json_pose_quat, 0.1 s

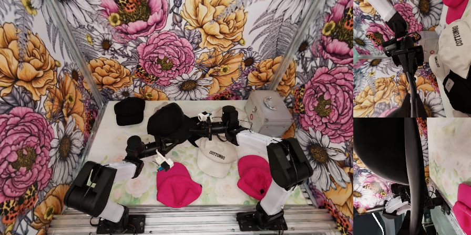R 344 -16 213, -1 99 -11, -16 -12 -98, 5. L 286 63 202, 28 -96 3, 3 -2 -100, 8. Camera -133 58 866, 65 0 -76, -2 -100 -1
{"right": {"position": [0.344, -0.016, 0.213], "rotation": [0.663, -0.745, 0.055, 0.057], "gripper": 0.005}, "left": {"position": [0.286, 0.063, 0.202], "rotation": [0.107, -0.091, 0.691, -0.709], "gripper": 0.008}}

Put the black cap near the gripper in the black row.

{"right": {"position": [0.344, -0.016, 0.212], "gripper": 0.044}, "left": {"position": [0.285, 0.063, 0.202], "rotation": [0.105, -0.093, 0.691, -0.709], "gripper": 0.000}}
